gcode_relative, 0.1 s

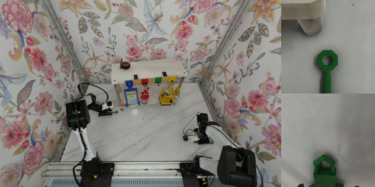R 172 -371 28, 2 -24 -97, 100 6 1, 49. L 405 289 14, 9 -69 -71, -99 -14 1, 36. Camera -110 31 878, 64 1 -77, 0 -100 -1

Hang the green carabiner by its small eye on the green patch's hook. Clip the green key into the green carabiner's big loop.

T1 G91 G1 X-0.2 Y0.2 Z-0.5 A0.0 B0.0 C0.0 S50.2
T2 G91 G1 X-0.1 Y0.0 Z-0.4 A0.0 B0.0 C0.0 S36.0
